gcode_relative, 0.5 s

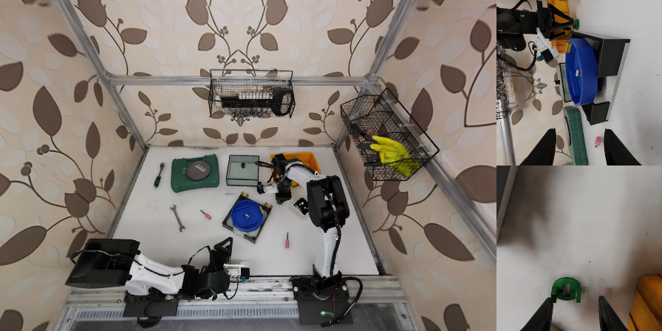R 378 -195 30, 3 1 -100, 100 1 3, 46. L 137 33 94, 86 -40 -31, -29 12 -95, 47. Camera -121 -35 885, 63 -1 -78, -1 -100 0

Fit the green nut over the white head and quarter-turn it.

T1 G91 G1 X-0.3 Y-0.5 Z-1.9 A-0.2 B0.0 C0.0 S46.4
T2 G91 G1 X0.0 Y0.0 Z0.0 A0.0 B0.0 C0.0 S46.6
